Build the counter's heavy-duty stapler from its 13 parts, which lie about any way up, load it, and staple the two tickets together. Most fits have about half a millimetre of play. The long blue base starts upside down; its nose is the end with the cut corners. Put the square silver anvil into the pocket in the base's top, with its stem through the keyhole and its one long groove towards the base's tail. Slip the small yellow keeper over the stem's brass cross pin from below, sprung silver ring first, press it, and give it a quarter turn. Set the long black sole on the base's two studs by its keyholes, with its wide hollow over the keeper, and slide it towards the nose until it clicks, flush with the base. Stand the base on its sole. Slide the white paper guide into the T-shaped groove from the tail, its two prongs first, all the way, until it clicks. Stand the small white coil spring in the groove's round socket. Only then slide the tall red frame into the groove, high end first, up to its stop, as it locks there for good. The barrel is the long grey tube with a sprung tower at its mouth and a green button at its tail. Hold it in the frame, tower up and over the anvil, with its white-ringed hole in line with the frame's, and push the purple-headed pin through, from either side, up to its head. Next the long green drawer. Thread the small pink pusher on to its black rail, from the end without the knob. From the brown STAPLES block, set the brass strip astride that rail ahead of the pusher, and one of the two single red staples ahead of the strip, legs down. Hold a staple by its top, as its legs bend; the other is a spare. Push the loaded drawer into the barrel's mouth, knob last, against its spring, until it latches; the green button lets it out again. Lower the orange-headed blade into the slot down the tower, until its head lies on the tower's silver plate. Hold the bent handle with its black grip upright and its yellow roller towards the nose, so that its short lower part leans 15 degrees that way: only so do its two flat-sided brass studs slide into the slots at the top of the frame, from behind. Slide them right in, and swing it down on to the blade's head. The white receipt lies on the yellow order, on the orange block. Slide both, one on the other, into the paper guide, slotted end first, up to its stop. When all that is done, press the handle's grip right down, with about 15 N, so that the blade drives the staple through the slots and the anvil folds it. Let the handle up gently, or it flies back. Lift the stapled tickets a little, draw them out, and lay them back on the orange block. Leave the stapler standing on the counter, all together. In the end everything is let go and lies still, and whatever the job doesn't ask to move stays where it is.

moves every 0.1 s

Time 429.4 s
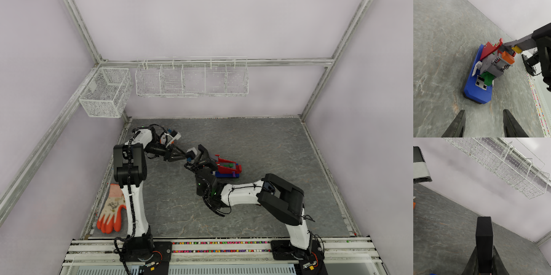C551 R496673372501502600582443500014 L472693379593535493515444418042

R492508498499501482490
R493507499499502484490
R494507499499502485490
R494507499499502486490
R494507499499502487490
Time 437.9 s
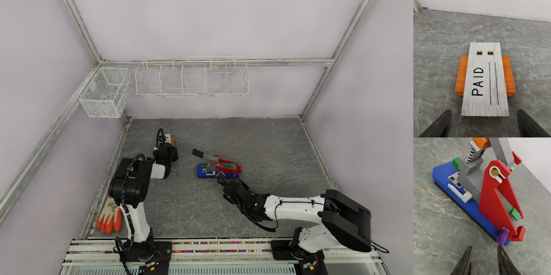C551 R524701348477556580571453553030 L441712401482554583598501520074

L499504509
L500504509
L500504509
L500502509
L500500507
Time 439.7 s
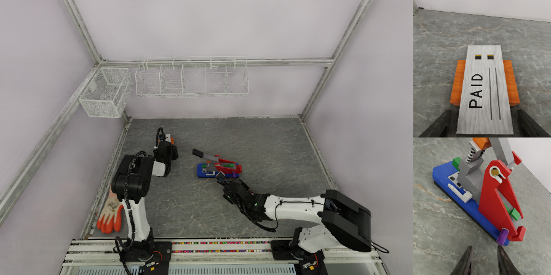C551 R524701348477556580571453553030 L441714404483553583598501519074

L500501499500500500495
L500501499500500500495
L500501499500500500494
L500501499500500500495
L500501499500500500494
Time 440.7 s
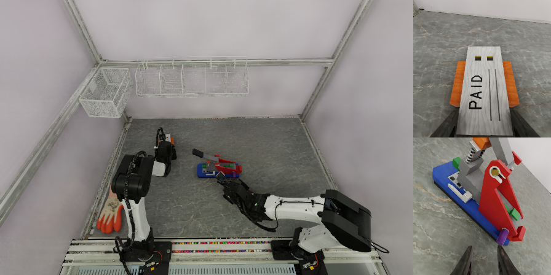C551 R524701348477556580571453553030 L441714405483552583598500519058

L500502499499500500494
L500502499499500500494
L500502499499500500494
L500502499499500500495
L500501499499500500507
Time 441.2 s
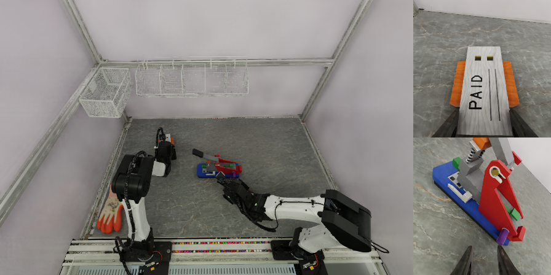C551 R524701348477556580571453553030 L441714405483552583598500519056

L501495498498501500500
L503488497497503501500
L504480496498510501500
L506474494499518501500
L507472491500524500500
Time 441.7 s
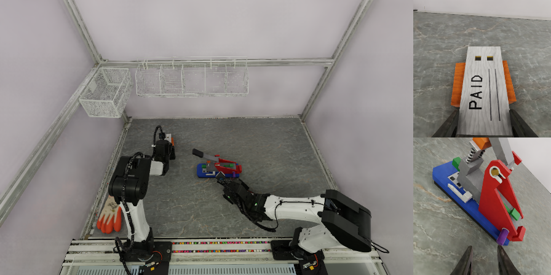C551 R524701348477556580571453553030 L441712404488555583599501513056

L509472488501527500500
L513478484501529500500
L518482481500531501500
L520485478501532500500
L520485476501532500500
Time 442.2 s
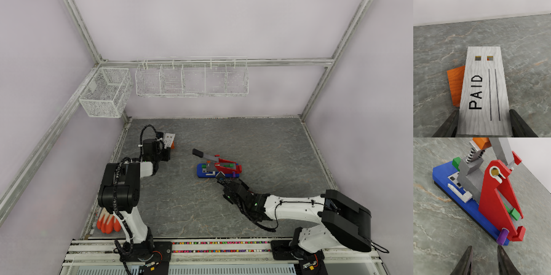C551 R524701348477556580571453553030 L441706401513556582599501484056

L520485475502532500500
L521485474503532500500
L522487472503532499500
L523489470503533499500
L523490469503532498500
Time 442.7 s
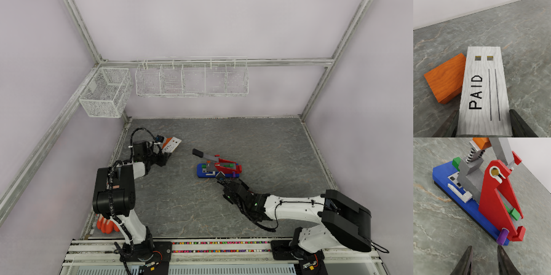C551 R524701348477556580571453553030 L445705392542556571586500449056

L523490469503532498500
L524489470504532498500
L523487472504532498500
L523488473505532497500
L522493472503532497500
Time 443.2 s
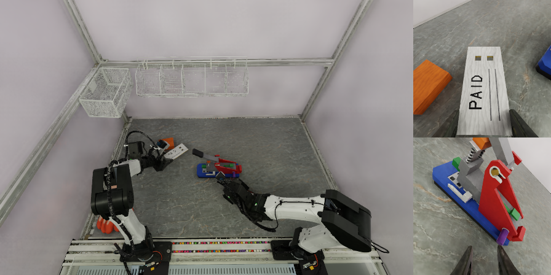C551 R524701348477556580571453553030 L450704385561556556567502425056

L523500470501532496500
L523505468499531495500
L524506467498531495500
L525505467498531496500
L525504469497530495500
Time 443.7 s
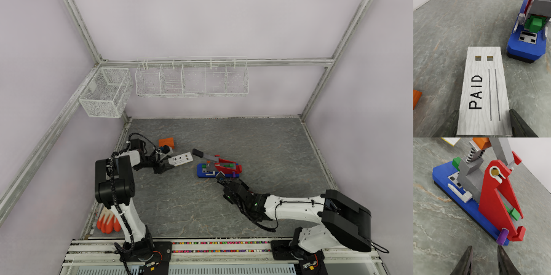C551 R524701348477556580571453553030 L454708379576557532537504407056

L526503468497530495500
L527504471496530494500
L527503473496528494500
L523499476495521493500
L520495478494512494500
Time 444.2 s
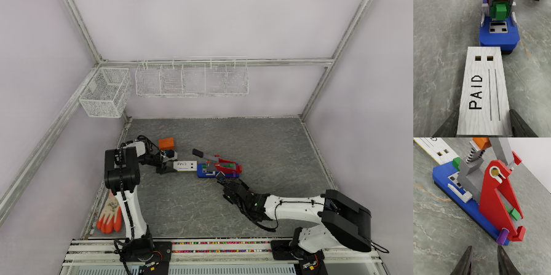C551 R524701348477556580571453553030 L460713375581558506503507400056

L518493482494506494500
L520493485493503494500
L519493486493502494500
L522494485492502494500
L524495484492503494500
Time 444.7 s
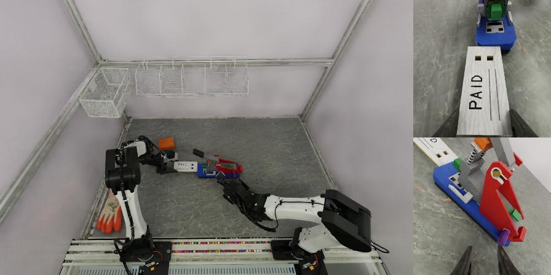C551 R524701348477556580571453553030 L461713375581558505501508400056

L525495483492503494500
L523495482492502494500
L520495482491502494500
L518494482491501494500
L518493483492502494500
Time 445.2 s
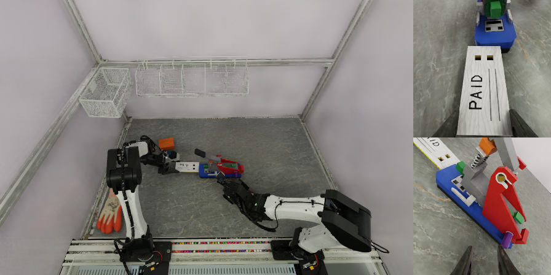C551 R524701348477556580571453553030 L463714375581558505500508400056

L518493483492502494500
L518493483492502494500
L516492484493501494500
L511491488494501495500
L506490493496500496500
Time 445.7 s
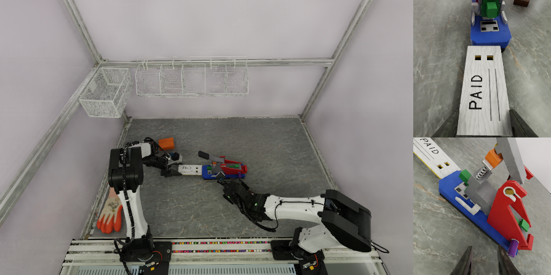C551 R524701348477556580571453553030 L466715371583556500498502400056

L502490498499499497500
L501491501
L500492502
L500494503
L500496503
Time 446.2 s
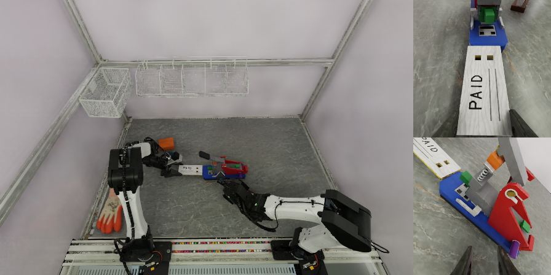C551 R524701348477556580571453553030 L467713370584555498498499400056

L500498503
L499499503
L499499503
L499499503
L499500503
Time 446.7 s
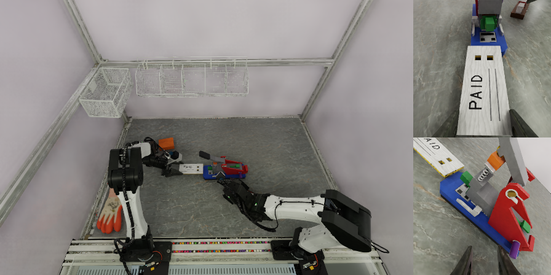C551 R524701348477556580571453553030 L468711370586551499499500400056

L496505502501500503500
L494508501500501505500
L494509501500501505500
L495508501500501505500
L499505500500499503500
L503502499499497501500
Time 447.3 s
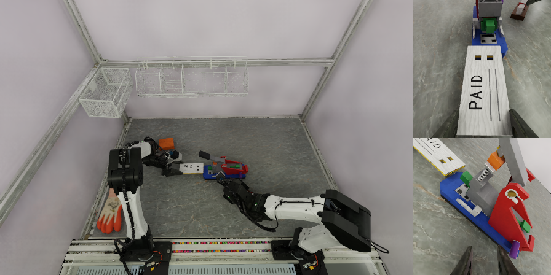C551 R524701348477556580571453553030 L468711371586551500499501400056

L504502497499497501500
L505501495500497502500
L505500496501497502500
L505500496501497503500
L504501496500497503500
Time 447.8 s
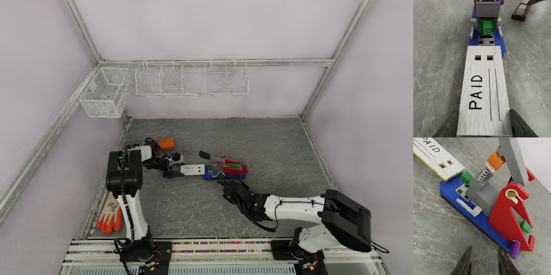C551 R524701348477556580571453553030 L470711368586552503502501400056

L504502495500498503500
L503503495
L501503497
L500503499
L499502500
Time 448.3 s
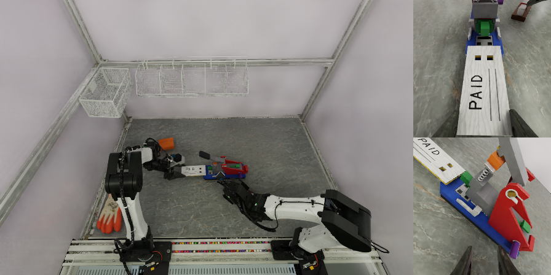C551 R524701348477556580571453553030 L471711367585552503503501400056

L499502499
L499502499
L499502499
hold
hold
hold
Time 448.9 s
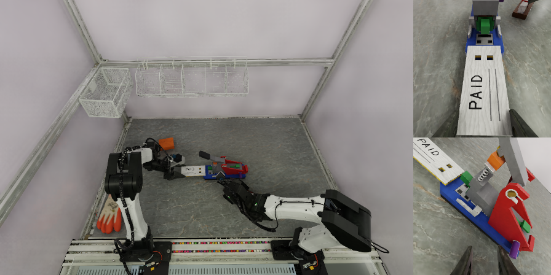C551 R524701348477556580571453553030 L471711367584554504504501400056

hold
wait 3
L503500501
L506501503500499501500
L509501503
L510501502
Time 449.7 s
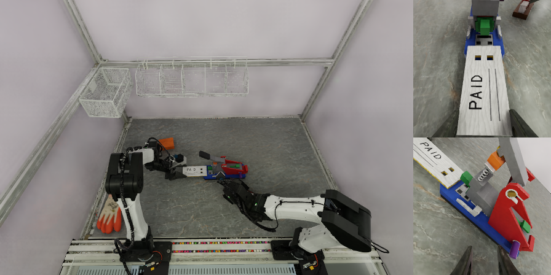C551 R524701348477556580571453553030 L473712367584554503504500400056

L509500503501499502500
L509500503
L509500504
L509500504
L509501504
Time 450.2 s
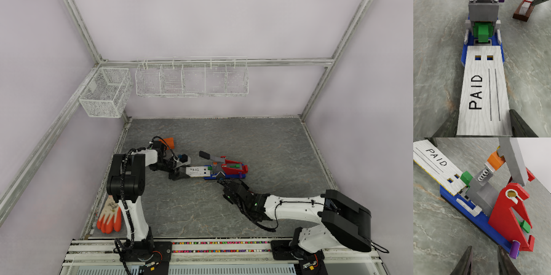C551 R524701348477556580571453553030 L477712366583556503504500400056

L509501504501499501500
L509500504
L509500504501499502500
L509500504
L509501504
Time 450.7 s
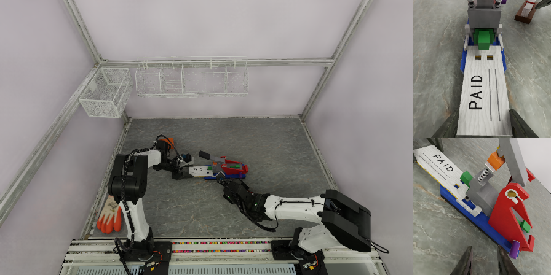C551 R524701348477556580571453553030 L481711367582557504504500400056

L510501503
L510501503
L509501503
L509501503
L508501503
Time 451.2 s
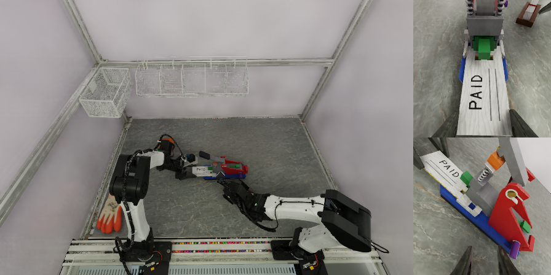C551 R524701348477556580571453553030 L485712367582557504504500400056

L508501503
L507501502501500501500
L507501501
L505501501
L503502501
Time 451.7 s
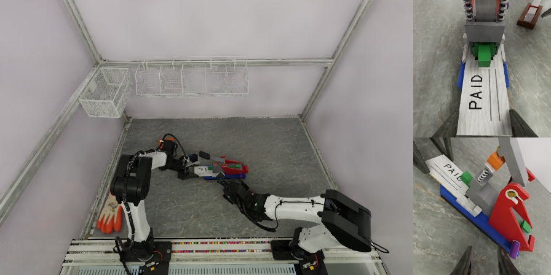C551 R524701348477556580571453553030 L488712367582557504504500400056

L501502501
hold
hold
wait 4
L500501501500501501518
L500501501500501501518
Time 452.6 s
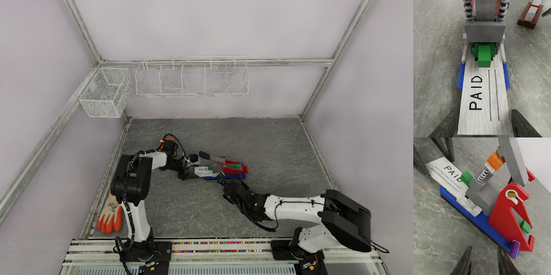C551 R524701348477556580571453553030 L488712367581558504504501400066

L500501501500501500513
hold
hold
hold
L488494500
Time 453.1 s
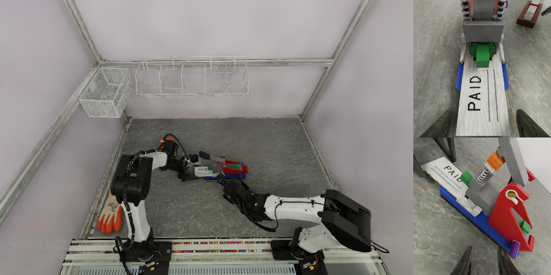C551 R524701348477556580571453553030 L488712367581558503503501400073

L478490497
L467485495498499499500
L460480495497498499500
L468463495497496501500
L477449494497494504500
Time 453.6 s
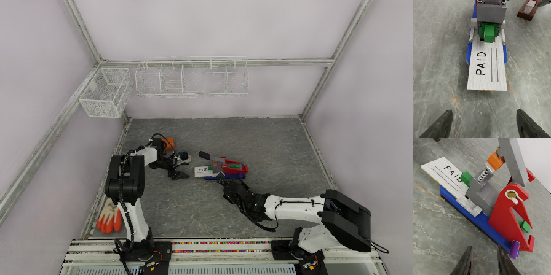C551 R524701348477556580571453553030 L475707367579561505508498400073

L492433492497492507500
L498427492496489510500
L504427492493485512500
L509432491491483513500
L513437492489480514500
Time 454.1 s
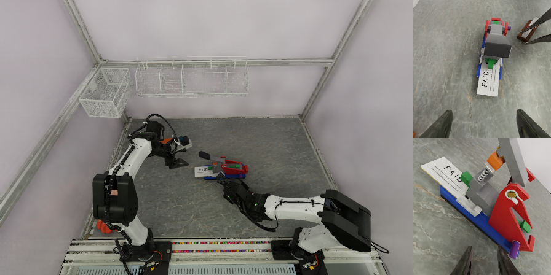C551 R524701348477556580571453553030 L477678367571569515519502402073

L515440493489478515500
L518445495489475517460
L520449495489473518460
L521463497490472518460
L520481500489470519465
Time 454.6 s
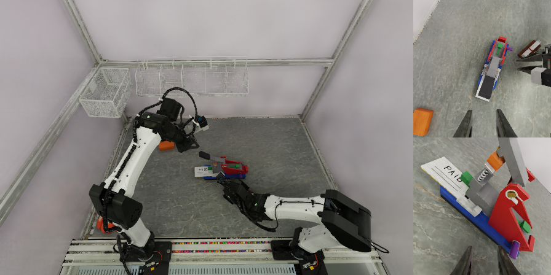C551 R524701348477556580571453553030 L490652366554580526538504408016

L517507504488469520473
L515520508490468520495
L509530510494471518500
L504531512498474515500
L500528513500478511500
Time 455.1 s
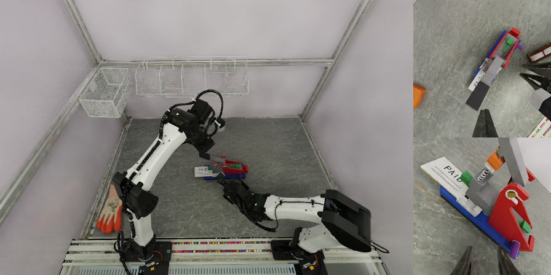C551 R524701348477556580571453553030 L499658365528592527560505420000

L498526512501483508500
L500524512502488505500
L502521511502492503500
L504516511503494501500
L504511511503495500500
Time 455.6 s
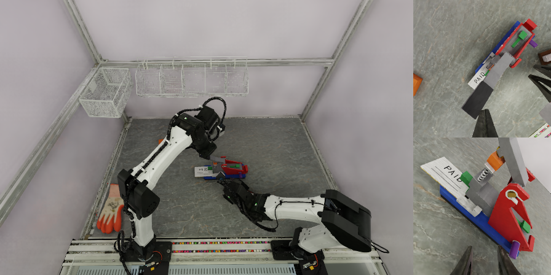C551 R524701348477556580571453553030 L499666366519594527567507426000

L503511509503496501500
L501511507503496501500
L500513506502497501500
L500511505502497501500
L500505506503497500500
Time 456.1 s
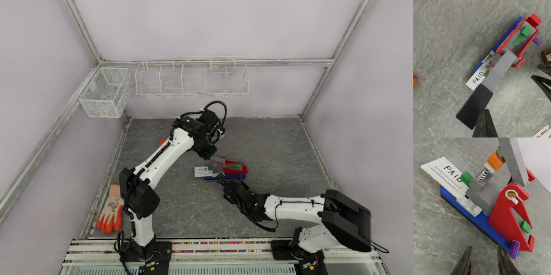C551 R524701348477556580571453553030 L499670366518595525567507426000

L501501507504497499500
L501500507504497499500
L500499506504497499500
L500499506504497500500
L500499506504497500500
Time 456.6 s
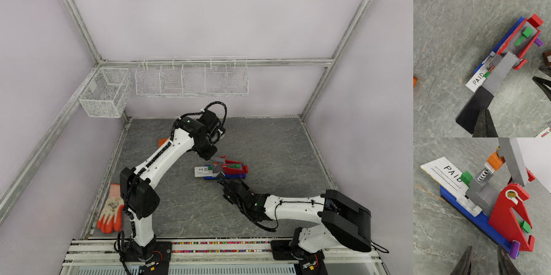C551 R524701348477556580571453553030 L499671366518595526567507426000

L500497505503497500500
L500497503503498499500
L500497501
L500497500
L500495500
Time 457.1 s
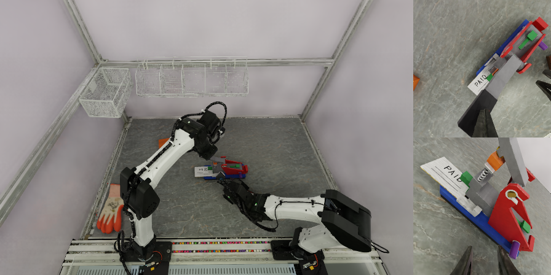C551 R524701348477556580571453553030 L499672367517594528569509428000

L500495499
L500496499
L500498500
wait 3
L498503500
L495507501500501500500
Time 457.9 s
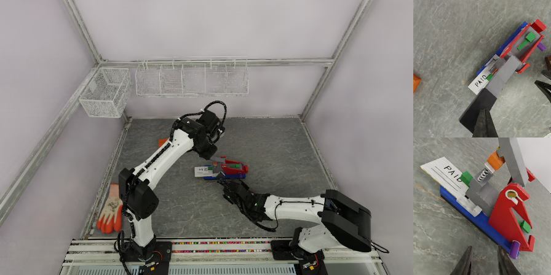C551 R524701348477556580571453553030 L499671367518594529569509429000

L492511500498502501500
L490513499497502502500
L488514499495502503500
L486517499493501504500
L485521498491501505500
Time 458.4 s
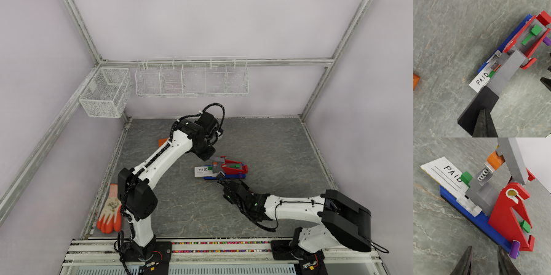C551 R524701348477556580571453553030 L497673367516595528569510428000

L484527496488501507500
L483533495486501508500
L483539495484500509500
L485541494483501509500
L487541494483501509500
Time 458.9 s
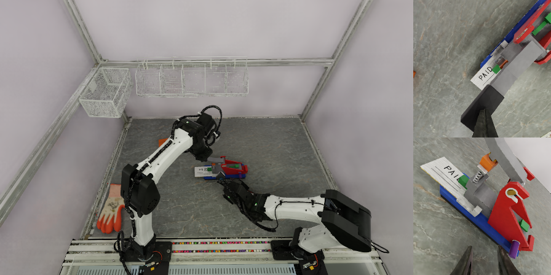C551 R524701348477556580571453553030 L493679368511597521569508428000

L489539494483501508500
L491538494484501508500
L493536493484501507500
L494535493485500507500
L494534493485500507500
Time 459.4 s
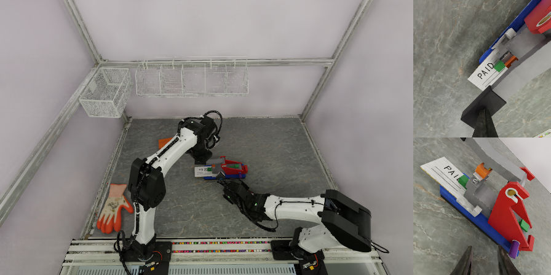C551 R524701348477556580571453553030 L492688368504599510568505427000

L494533492485500507500
L496533491485500507500
L497537490484500507500
L495542488484500507500
L494543487484500507500
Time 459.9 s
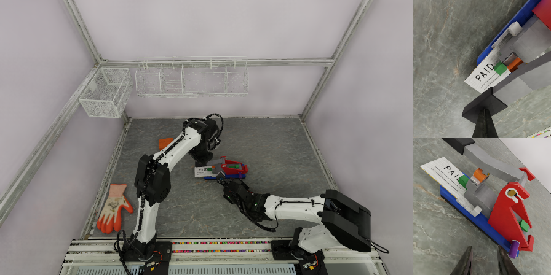C551 R524701348477556580571453553030 L492693368500600504568503427000

L492540485485500507500
L491540484484500507500
L491539484485500507500
L491538484485500507500
L491538484485500507500
L491538484485500507500
L491538484485500507500
L491538484485500507500
L493530486487500506500
L495522489490500504500
L496514493493500502500
L498506496496500501500
L497500497498500499500
L496494498501500497500
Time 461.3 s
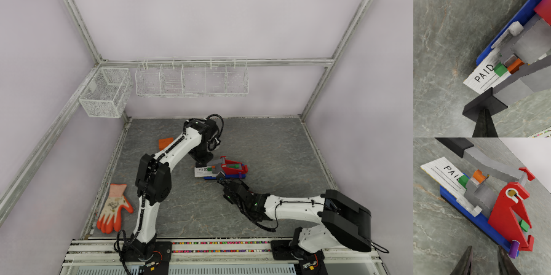C551 R524701348477556580571453553030 L492694368500600503568502427000

L496489498503500496500
L496485497504500496500
L498484497504500496500
L499487496504500497500
L500489496503500497500
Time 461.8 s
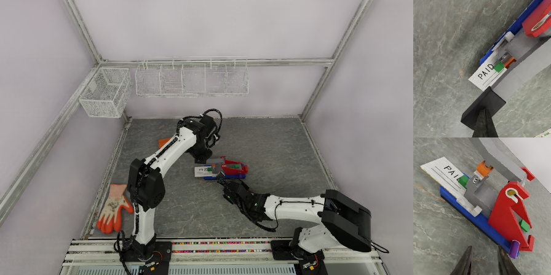C551 R524701348477556580571453553030 L492685368506599514568506427000

L501490496503500497500
L502489496504500497500
L503489496504500497500
L504490496504499497500
L505491497503499497500
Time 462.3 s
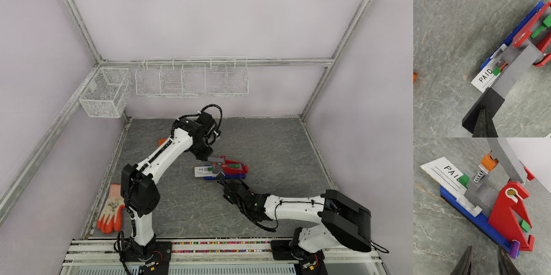C551 R524701348477556580571453553030 L494677369513596523568508427000

L504494497503499498500
L504494497503499498500
L504494496
L504495496502499499500
L503496496
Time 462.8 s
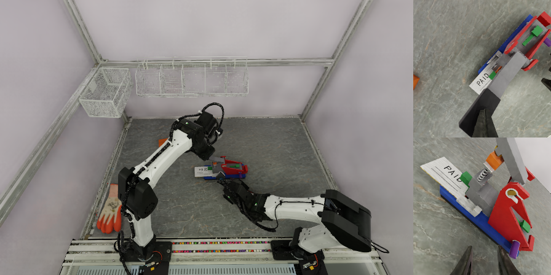C551 R524701348477556580571453553030 L497674368517595527569509428000

L503494496501499500500
L504492498
L506489500501500499500
L505490501
L502497500
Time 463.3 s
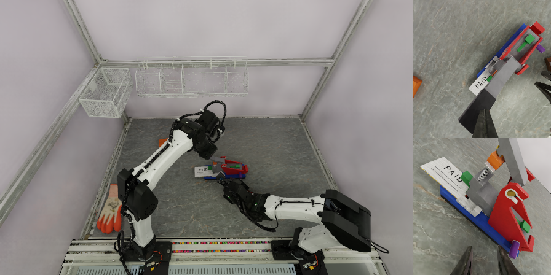C551 R524701348477556580571453553030 L499670368519593531569510428000

L499502498
L499503498497500502500
L499503498497500502500
L499503498
L500505499
L500507500
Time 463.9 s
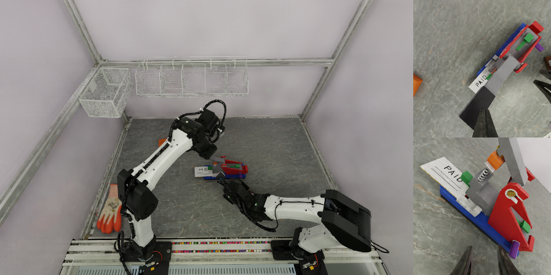C551 R524701348477556580571453553030 L499669367518594530569509428000

L501506500
L501504501
L500502500
hold
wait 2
L502490497499502499500
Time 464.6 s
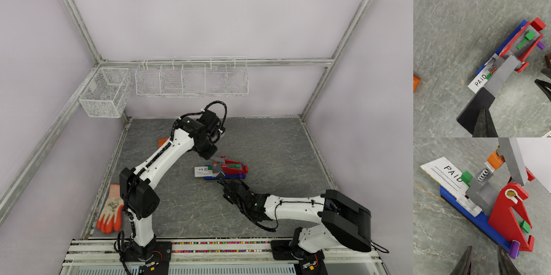C551 R524701348477556580571453553030 L499670367517594528569509428000

L505481493498505498500
L501464496500509493540
L496455497502514489540
L488461497503518486540
L480469499505520484538
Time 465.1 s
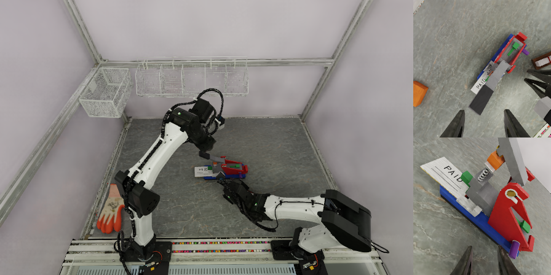C551 R524701348477556580571453553030 L498657369530591529562505422053

L474485495506522483531
L474493492508524481513
L478504494510525480500
L483511499512524479500
L491510501512522481500
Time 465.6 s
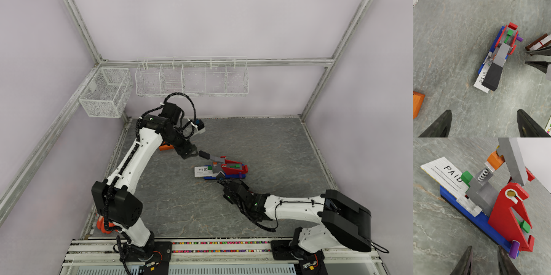C551 R524701348477556580571453553030 L483663367549584522547496412074

L494514502512520482500
L495515502513520482500
L492519499513519483500
L492522500513518483500
L494524500513517483500
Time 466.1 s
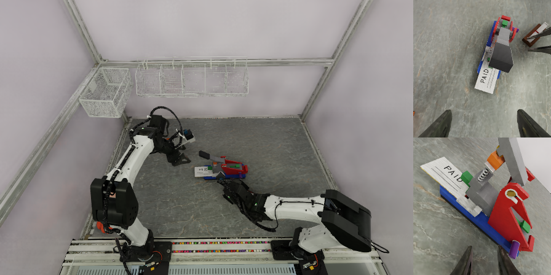C551 R524701348477556580571453553030 L477675367562576517533494406074

L495526500512517483500
L498531500511516484500
L499536501509516484500
L501538499508515484500
L502538499508514484500
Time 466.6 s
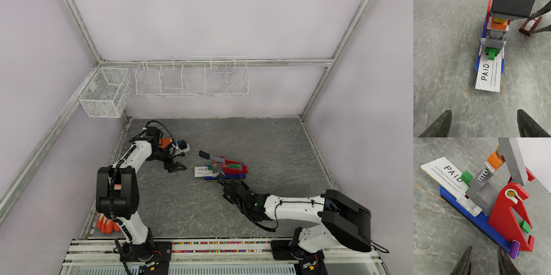C551 R524701348477556580571453553030 L473692368574566511517497401074

L504537498509513484500
L505528497508511486500
L507524497506509488500
L508518496505507489500
L508517495503505490500
